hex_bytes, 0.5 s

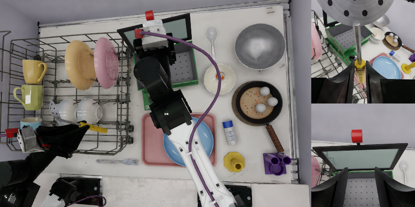R -110 565 229, -16 28 95, 99 6 14, 46. L -328 554 -17, 66 10 75, 73 -35 -59, 16. Camera 876, -19 98 8, 98 19 0

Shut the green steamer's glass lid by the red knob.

7AE7E48CA7EF7EB79C7D17CF84167B7B3796A1DFFF
